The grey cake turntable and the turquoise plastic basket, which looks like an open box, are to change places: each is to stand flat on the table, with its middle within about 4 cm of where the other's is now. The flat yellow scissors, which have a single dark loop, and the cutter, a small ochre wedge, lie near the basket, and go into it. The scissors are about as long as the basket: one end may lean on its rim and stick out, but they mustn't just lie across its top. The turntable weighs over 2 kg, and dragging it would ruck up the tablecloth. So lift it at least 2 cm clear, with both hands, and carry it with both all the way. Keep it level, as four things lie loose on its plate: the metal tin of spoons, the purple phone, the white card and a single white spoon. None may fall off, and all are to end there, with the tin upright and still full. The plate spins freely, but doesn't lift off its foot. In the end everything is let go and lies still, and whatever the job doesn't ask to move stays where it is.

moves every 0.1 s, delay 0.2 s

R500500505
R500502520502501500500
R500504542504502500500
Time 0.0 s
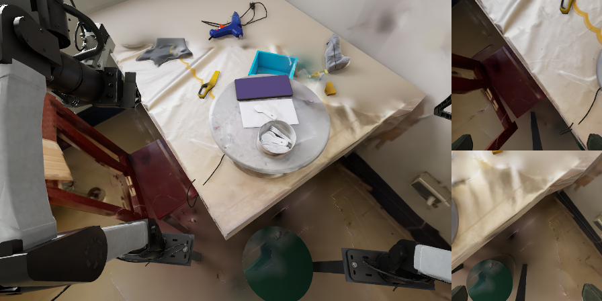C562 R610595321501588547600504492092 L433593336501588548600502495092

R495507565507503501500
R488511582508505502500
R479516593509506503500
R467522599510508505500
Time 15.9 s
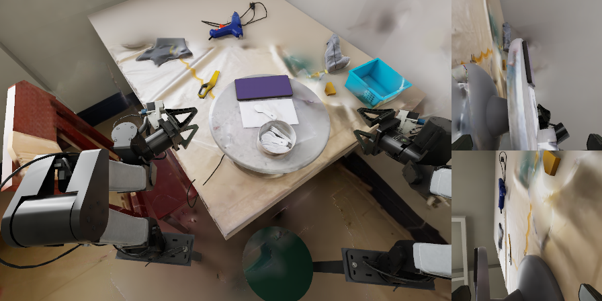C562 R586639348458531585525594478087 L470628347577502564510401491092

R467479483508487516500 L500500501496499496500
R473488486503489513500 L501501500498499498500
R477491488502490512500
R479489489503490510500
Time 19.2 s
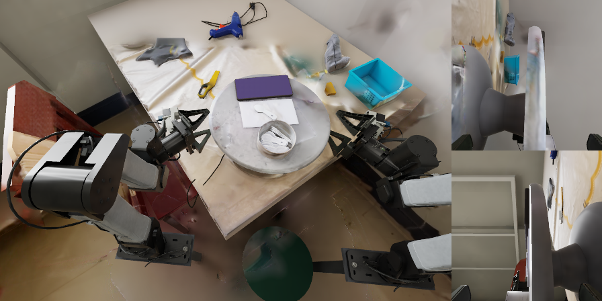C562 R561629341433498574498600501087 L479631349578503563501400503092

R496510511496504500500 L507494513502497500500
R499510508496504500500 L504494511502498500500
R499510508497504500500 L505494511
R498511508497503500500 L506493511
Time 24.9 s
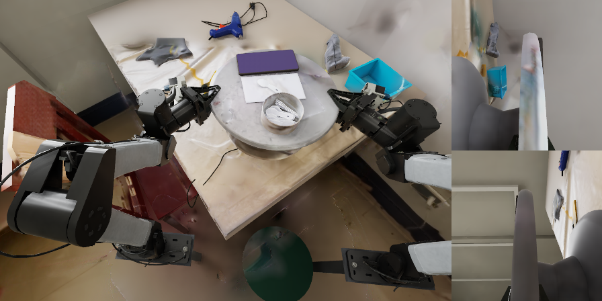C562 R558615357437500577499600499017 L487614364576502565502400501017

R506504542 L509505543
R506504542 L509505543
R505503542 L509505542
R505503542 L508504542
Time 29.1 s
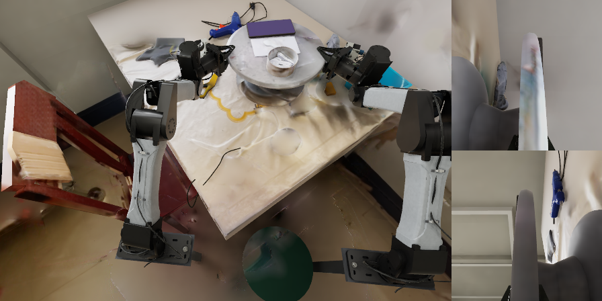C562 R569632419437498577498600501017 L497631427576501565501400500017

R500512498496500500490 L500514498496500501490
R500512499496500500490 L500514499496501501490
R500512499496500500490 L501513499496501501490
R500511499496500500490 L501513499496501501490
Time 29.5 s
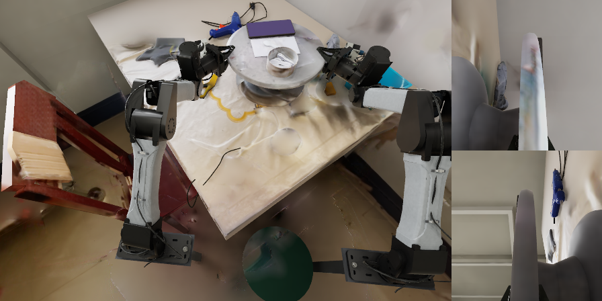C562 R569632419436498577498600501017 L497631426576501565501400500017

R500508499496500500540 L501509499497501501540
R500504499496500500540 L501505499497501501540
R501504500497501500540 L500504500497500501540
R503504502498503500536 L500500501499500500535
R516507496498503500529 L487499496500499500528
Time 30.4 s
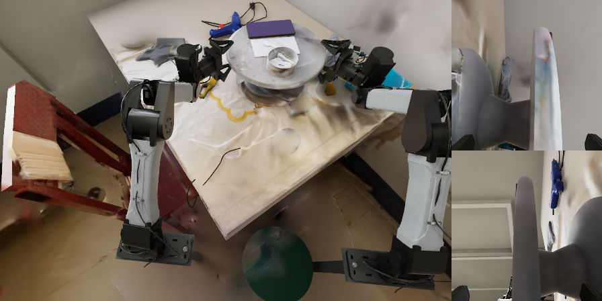C562 R569632414433500574498600498090 L494633423577504564502400504089

R536492480501497484462 L461499487
R530486480503494478481 L476500491
R527482479507492474500 L489500496
R526480481511491472500
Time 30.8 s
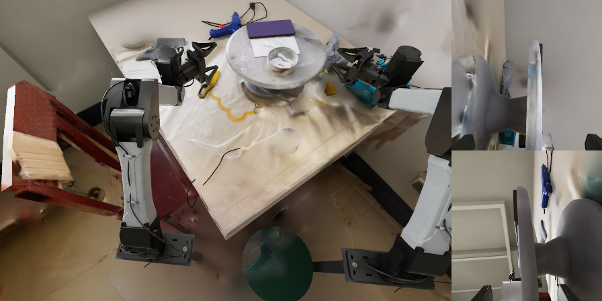C562 R582630407432509573504600492053 L481632419575503566501400503089

R526477485514490470500
R528474486515490469500
R529474487517489468500
R531476487518488467500
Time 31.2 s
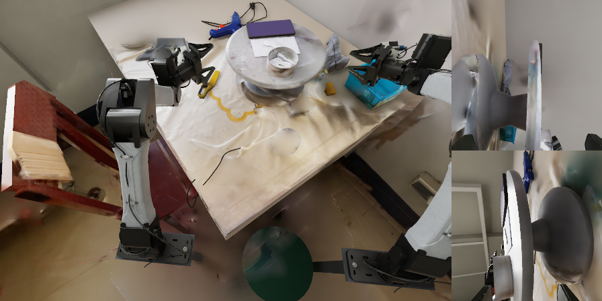C562 R589626398428526564525596489053 L479632418576503565501400504089

R532480487517488466500
R533486487517488466500
R535493489516488465500
R538504488512489465500
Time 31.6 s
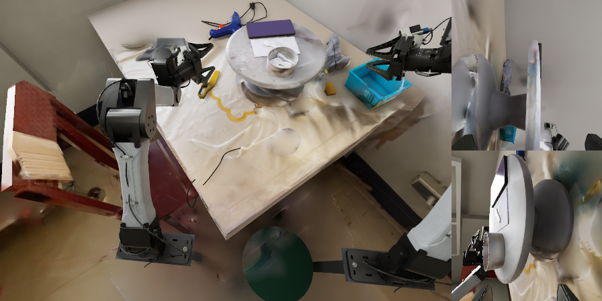C562 R597617389427540556547588499053 L479631418576503565501400503089

R540513488510489465500
R542525488506489466500
R543534488503489467500
R541540491501489467500
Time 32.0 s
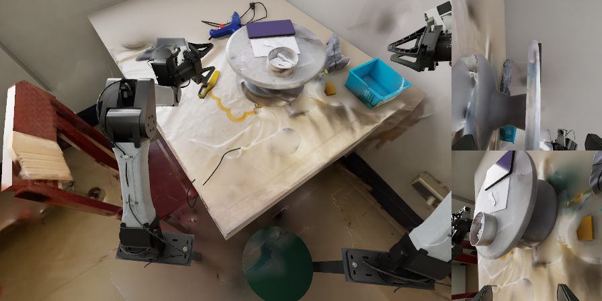C562 R605607381434552554568571516053 L479631418576503565501400503089

R538542492500489467500
R533545497499489468500
R529547499497490468500
R524551503496490469500
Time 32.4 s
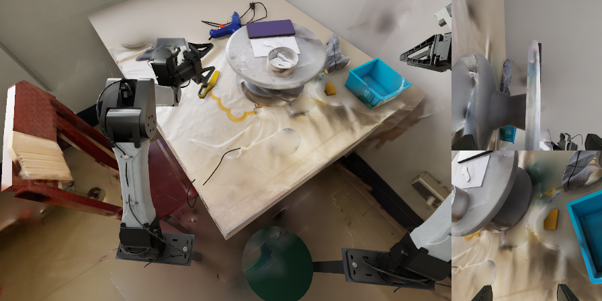C562 R613610377445565552583548528053 L479631418576503565501400503089

R519555506495491469500
R512556508494491471500
R504549507494492474500
R503540506494493477500
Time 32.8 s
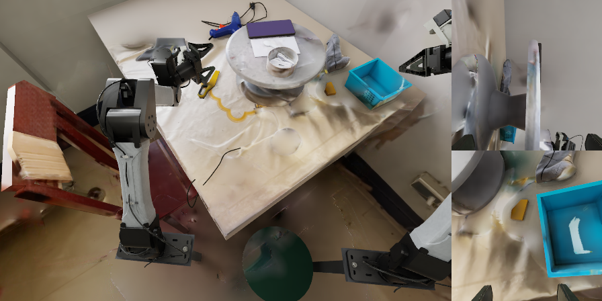C562 R620619378460577550590523537053 L479631418576503565501400503089

R505530502494496483500
R507525502495497485500
R507526502495497486500
R505526502495497487500
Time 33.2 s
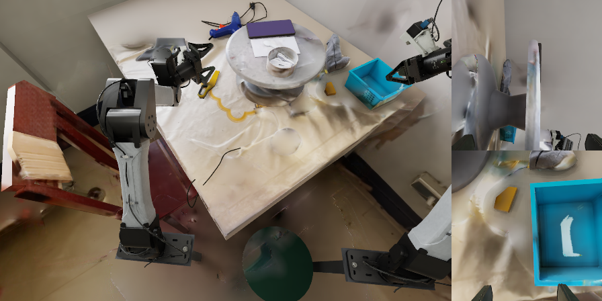C562 R619627381470583547590508543053 L479631418576503565501400503089

R504525502495497488500
R504525501495498489500
R504525501495498489500
R504525500495498489500
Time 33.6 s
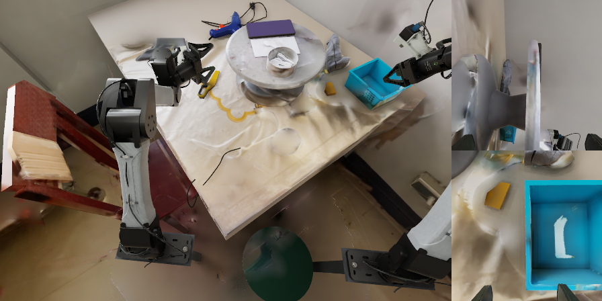C562 R619630383476585548589500546053 L479631418576503565501400503089

R503521500495498490500
R504518498495499492500
R504515498495500493500
R505515497495500494500
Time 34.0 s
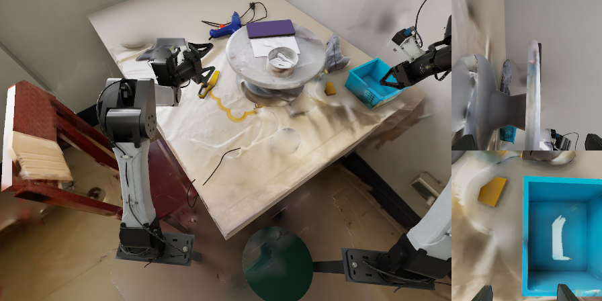C562 R619633384479586547588495548053 L479631418576503565501400503089

R504514497495500495500
R503514498495500495500
R503513498496500496500
R502512498496500498500
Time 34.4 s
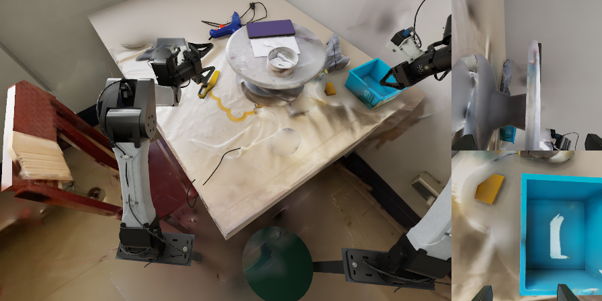C562 R620633384482587547588493548053 L479631418576503565501400503089

R502511498497500499500
R501510499
R500509500
R500509500
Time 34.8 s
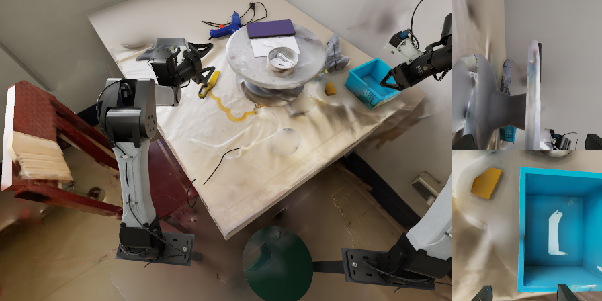C562 R620634383485588545587491548053 L479631418576503565501400503089

R499508500
R500507500
R500504501
hold
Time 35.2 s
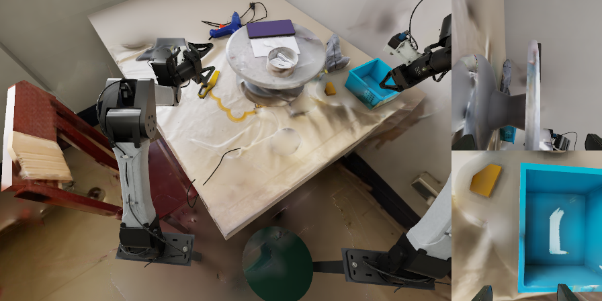C562 R620636383485589544587491548053 L479631418576503565501400503089

hold
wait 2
R496509506
R493519511500501500500
R489530514
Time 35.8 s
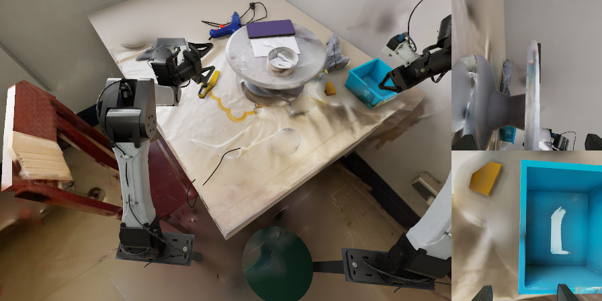C562 R620636383485589544587491548053 L479631418576503565501400503089

R488535514497502501500
R490535514498504501500
R493534515498505501500
R495532514498505500500
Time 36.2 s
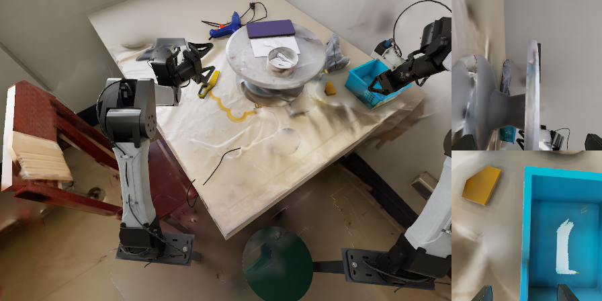C562 R617645389484588544586491549053 L479631418576503565501400503089

R496529513498505500500
R498518511500504500500
R500505507501504500500
R502496505501503499500
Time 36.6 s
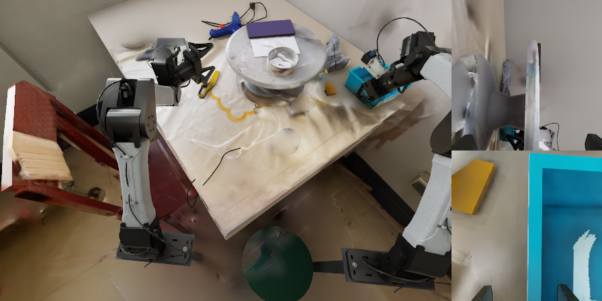C562 R614658393484589542588493548053 L479631418576503565501400503089

R502495503
R501495503
R501495503
R501494503
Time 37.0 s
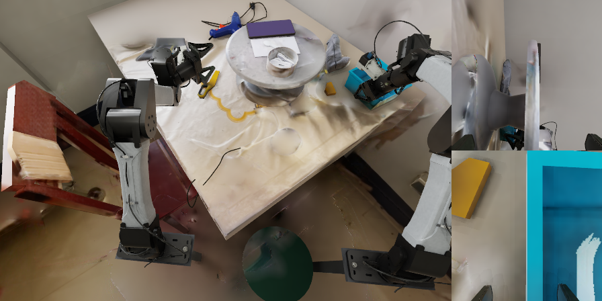C562 R614659393485589543588493547053 L479631418576503565501400503089

R501495503501502500460
R501494503501501500460
R500496503501501500468
R500497502501500500487
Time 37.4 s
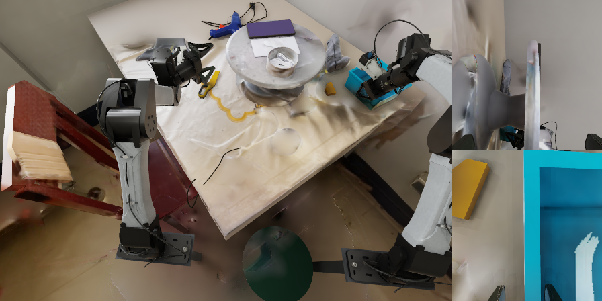C562 R615659393485589543589492546033 L479631418576503565501400503089

hold
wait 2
R500491500
R500482500
R500473501
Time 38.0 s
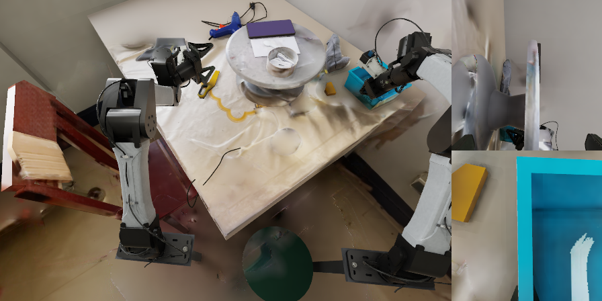C562 R615658394486589543589492545005 L479631418576503565501400503089

R501469504
R501477504
R500487503
R500497500
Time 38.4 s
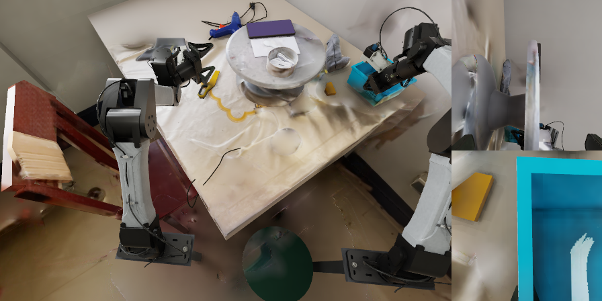C562 R615651394486589543589493545005 L479631418576503565501400503089

hold
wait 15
R489499492
R478499484500501500496
R467498474500502500496
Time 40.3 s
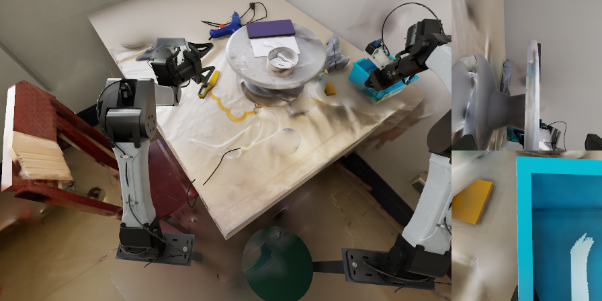C562 R615649394486589544589492545005 L479631418576503565501400503089

R462487473502503499496
R464479474503504498496
R468480474503506498496
R470486473502507498496
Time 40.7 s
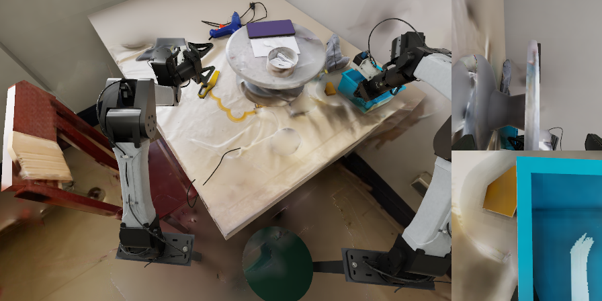C562 R606654388484590541588495547005 L479631418576503565501400503089

R470491471501507498496
R470493471501507498496
R470492472501507498496
R471491474502507498496
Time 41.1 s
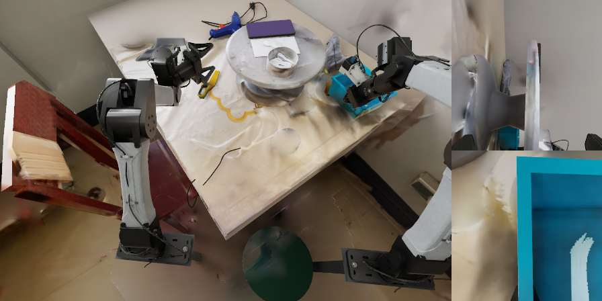C562 R592651378484589542589494545005 L479631418576503565501400503089

R471491475502507498496
R470492475502508497496
R470493475502508497496
R470493477503508498496
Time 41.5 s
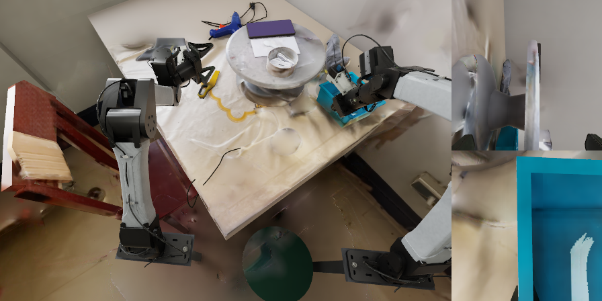C562 R581651371484589542590495544005 L479631418576503565501400503089

R471493478503508498496
R471493479503509498496
R471494480503509498496
R470494481503509498496
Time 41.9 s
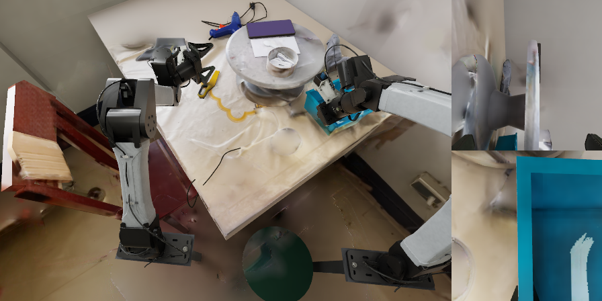C562 R566651362486590542591495542005 L479631418576503565501400503089

R471494482503509498496
R471494483503509498496
R471494483503509497496
R471494485503509497496
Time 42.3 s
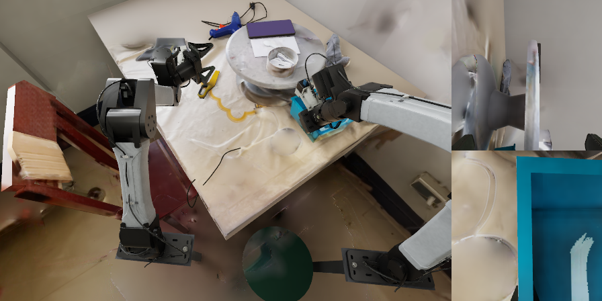C562 R553651356487590542591494540005 L479631418576503565501400503089

R469494488504509498496
R468493494504509498496
R467496496504509498496
R466501496503509498496
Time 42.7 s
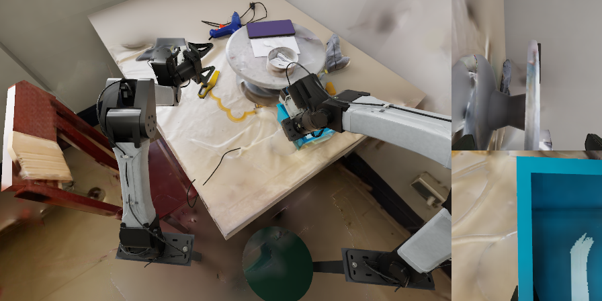C562 R540651350489590542592494538005 L479631418576503565501400503089

R467503495503509497496
R466502496503509497496
R466500497504509497496
R467501497504509498496
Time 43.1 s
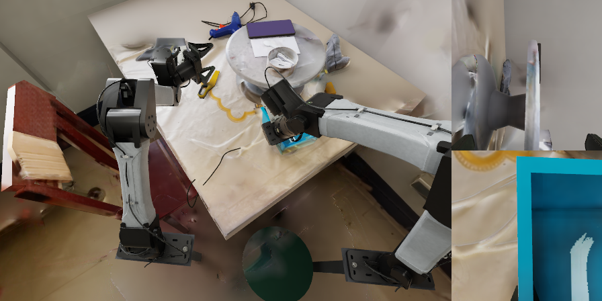C562 R526650346490590542593494536005 L479631418576503565501400503089

R471502498504508498496
R479503500504508498496
R486507502504508498496
R491510503504507497496
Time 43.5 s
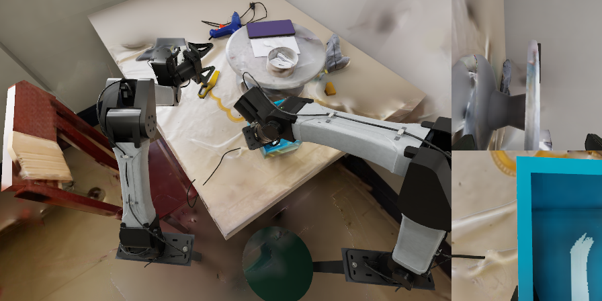C562 R513651343491590542594494533005 L479631418576503565501400503089

R494511502504506497496
R495510502504505497496
R497506503504505497496
R499506505504504497496
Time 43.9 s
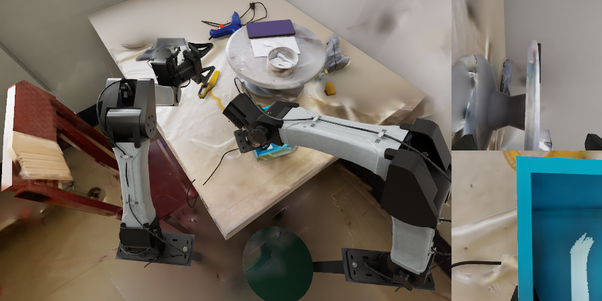C562 R509654342493590543595494530005 L479631418576503565501400503089

R501507506504504497496
R503509505504503497496
R502510505504503497496
R504511504504503497496
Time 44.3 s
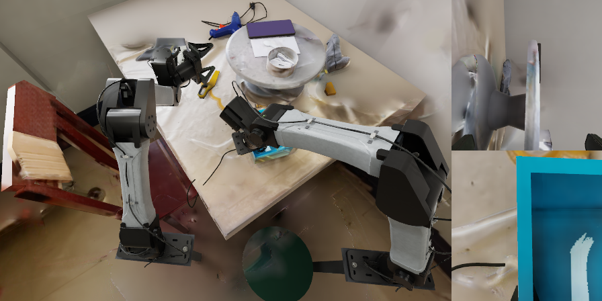C562 R508655342493590543596494528005 L479631418576503565501400503089

R506511502503503496496
R507511501503503496496
R508511500502503495496
R509511499502503495496
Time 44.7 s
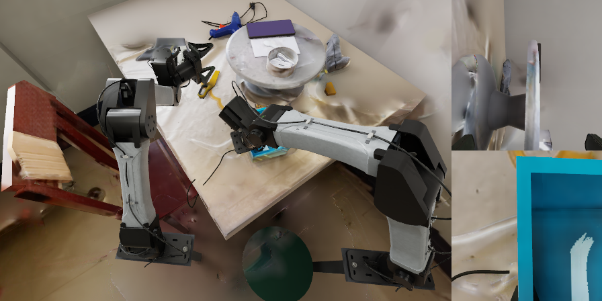C562 R506656343492589544596495528005 L479631418576503565501400503089

R509511499502503495496
R509511499502503495496
R507509500502502495496
R504505501501501497496
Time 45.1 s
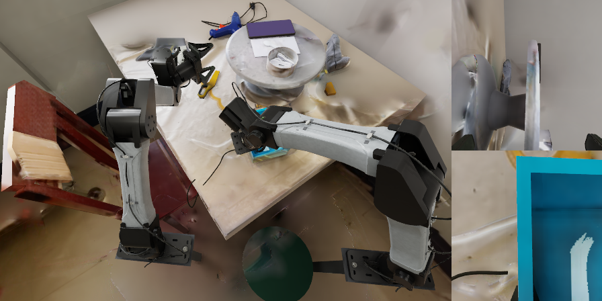C562 R507657343493589545596494527005 L479631418576503565501400503089

R502503501
hold
hold
hold
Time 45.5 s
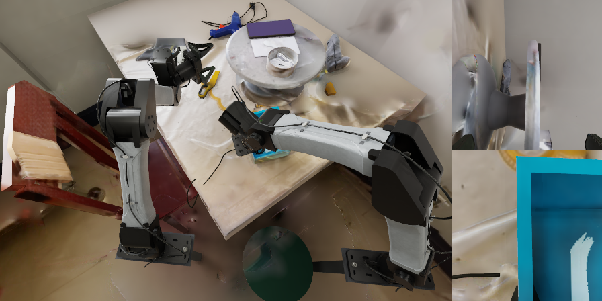C562 R508658343496589546596491526005 L479631418576503565501400503089

R501501500500500500540
R501501500500500500540
R500500499499500500531
R499499499499500500507
hold
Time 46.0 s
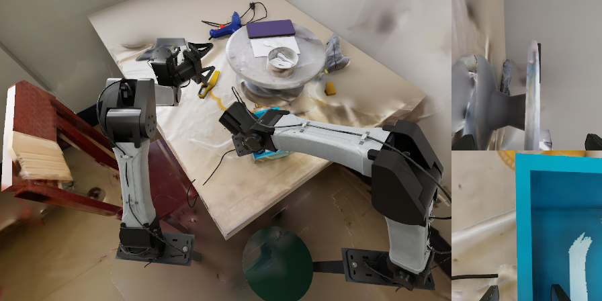C562 R509659343497588546596490526045 L479631418576503565501400503089

hold
R498498500
R498498501
R498486495
